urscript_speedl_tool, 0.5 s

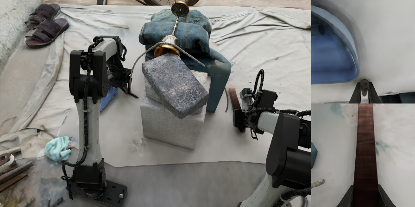R 338 761 460, 0 82 57, 100 0 0, 33. L -133 763 601, 23 96 -15, 53 0 85, 11. Camera 782, 0 82 57, 100 1 0

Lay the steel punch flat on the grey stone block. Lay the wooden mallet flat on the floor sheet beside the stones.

speedl(in_tool([-0.061, -0.071, -0.129, -0.37, 0.01, 0.53]), a=5) # right
rq_move(255) # right
speedl(in_tool([0.067, 0.034, -0.115, 0.01, 0.12, 0.04]), a=5) # left
rq_move(255) # left
